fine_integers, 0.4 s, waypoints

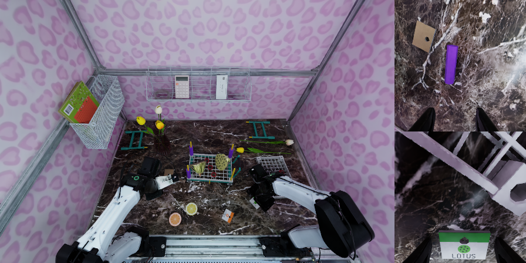R 187 -224 13, 1 1 -100, -80 -59 -1, 67. L 222 255 114, 32 -2 -95, -90 -32 -30, 43. Camera -81 59 886, 63 1 -77, 0 -100 -1
18695,-22388,1344,-27955,14087,-73,6705,22180,25527,11385,-23915,17147,-4168,4340

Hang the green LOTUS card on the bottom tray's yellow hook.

18694,-22389,1344,-27955,14089,-73,6780,26808,26089,6040,-24780,19122,-194,4400
